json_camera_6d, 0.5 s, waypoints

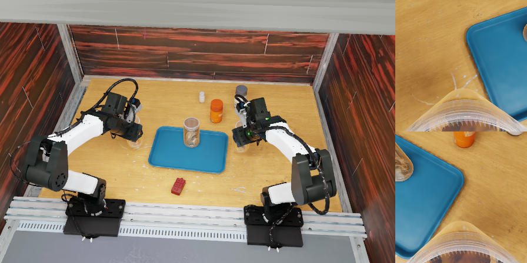R 168 16 1280, -24 13 96, 92 -30 27, 65. L -244 -2 1304, 27 15 95, 89 35 -30, 64. Camera 1093, 1 -68 -73
{"right": {"position": [0.168, 0.016, 1.280], "rotation": [-0.323, -0.945, 0.051, 0.916, -0.299, 0.267], "gripper": 0.065}, "left": {"position": [-0.244, -0.002, 1.304], "rotation": [0.378, -0.925, 0.035, 0.887, 0.350, -0.302], "gripper": 0.064}}

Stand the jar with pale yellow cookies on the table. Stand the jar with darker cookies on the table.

{"right": {"position": [0.238, 0.042, 1.282], "rotation": [-0.249, -0.961, 0.116, 0.953, -0.222, 0.205], "gripper": 0.060}, "left": {"position": [-0.261, 0.034, 1.329], "rotation": [0.389, -0.918, 0.073, 0.882, 0.348, -0.318], "gripper": 0.060}}
